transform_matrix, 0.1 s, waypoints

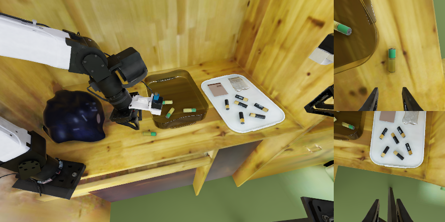R 177 -269 197, 43 25 -87, 50 -87 0, 26. L 178 167 68, 1 -21 -98, -100 -6 1, 36. Camera -77 -5 439, 64 17 -75, 17 -98 -7
right matrix: 0.754 0.500 0.426 0.177 0.435 -0.866 0.248 -0.269 0.493 -0.001 -0.870 0.197; gripper: 0.026
left matrix: 0.058 -0.998 0.006 0.178 -0.975 -0.058 -0.213 0.167 0.213 0.007 -0.977 0.068; gripper: 0.036

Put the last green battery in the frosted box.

right matrix: 0.752 0.501 0.429 0.176 0.436 -0.866 0.246 -0.270 0.494 0.002 -0.869 0.197; gripper: 0.027
left matrix: 0.064 -0.998 0.015 0.174 -0.964 -0.066 -0.258 0.160 0.258 0.002 -0.966 0.063
